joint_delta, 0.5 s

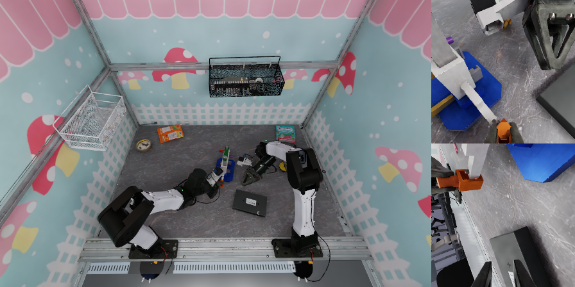R joints 14 124 85 -79 -52 -35, 273 -101 64, -47 69 -55, 32 -44 -84, 23. L joints -41 87 31 25 13 6, 273 18 81, 48 -71 -51, -82 -57 2, 11. Camera -125 46 876, 63 -1 -78, -1 -100 0

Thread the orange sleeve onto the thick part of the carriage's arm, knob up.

R500500500500500500501 L502508508503499501489
